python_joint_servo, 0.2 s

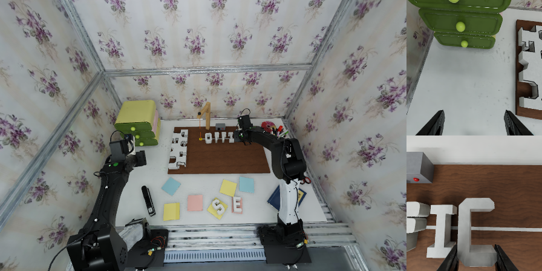R joints 14 124 91 -22 8 12, 529 -194 62, 58 0 -81, 0 -100 0, 38. L joints 11 65 51 -31 2 2, 323 361 186, 70 10 -71, 14 -99 0, 68. Camera -124 35 866, 64 0 -77, -2 -100 -2
right.servo_j([0.240, 2.163, 1.580, -0.387, 0.136, 0.203])
right.gripper.move(0.038)
left.servo_j([0.190, 1.127, 0.888, -0.550, 0.026, 0.037])
left.gripper.move(0.068)

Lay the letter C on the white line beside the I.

right.servo_j([0.235, 2.195, 1.552, -0.348, 0.137, 0.211])
right.gripper.move(0.031)
